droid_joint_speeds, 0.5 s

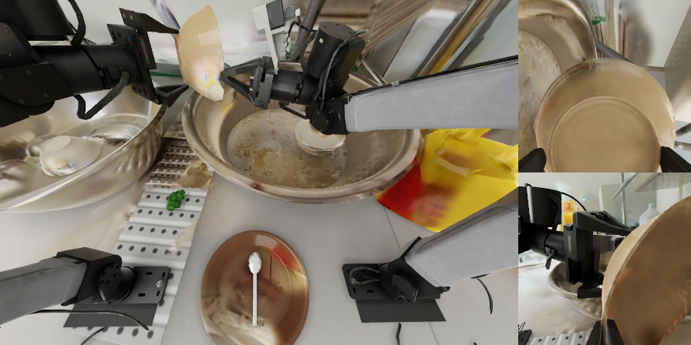R joints 33 97 64 44 -50 14, 326 56 321, 12 98 12, 99 -11 -12, 4. L joints -12 66 58 -3 24 -87, 367 164 331, 79 -58 -20, 17 -11 98, 92. Camera -17 -2 462, 60 -1 -80, -1 -100 1

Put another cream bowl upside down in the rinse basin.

[0.00, 0.00, -0.01, 0.02, 0.02, 0.00, 1.00, 0.00, 0.00, 0.00, 0.00, 0.00, 0.00, 0.00]
